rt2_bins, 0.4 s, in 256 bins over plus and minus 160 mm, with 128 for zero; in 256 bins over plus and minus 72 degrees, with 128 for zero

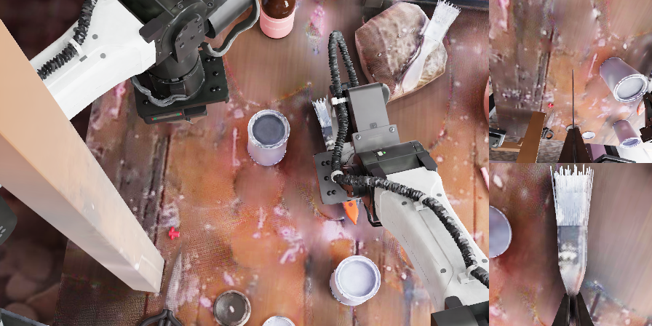R 367 -70 29, 23 16 -96, 52 -85 -2, 6. L 333 131 161, -6 -9 -99, 49 -87 5, 0. Camera 68 -33 980, 27 10 -96, 34 -94 0

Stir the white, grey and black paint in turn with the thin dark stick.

0 126 127 117 127 130 128 255 120 99 146 104 160 177 255
